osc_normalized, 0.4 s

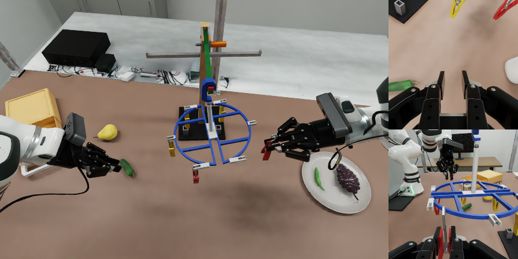R 475 -180 328, -17 91 -37, 98 17 -4, 18. L 384 264 251, 18 -65 -74, -76 -57 32, 28. Camera 147 -15 839, 56 9 -82, 15 -99 0

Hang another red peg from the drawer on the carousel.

[0.279, 0.079, -0.078, -0.001, 0.014, 0.087, 1.00, 0.229, 0.512, -0.153, 0.139, 0.163, 0.394, 0.37]
